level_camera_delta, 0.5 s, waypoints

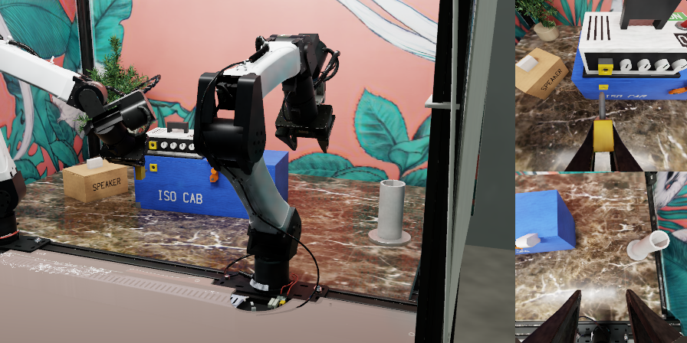R 106 296 1226, 21 82 53, 93 0 -37, 59. L -276 375 1395, 21 64 74, 96 0 -27, 17. Camera 518, 0 27 96, 100 0 0

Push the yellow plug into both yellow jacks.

R500500500500500500501 L508499514500501501484
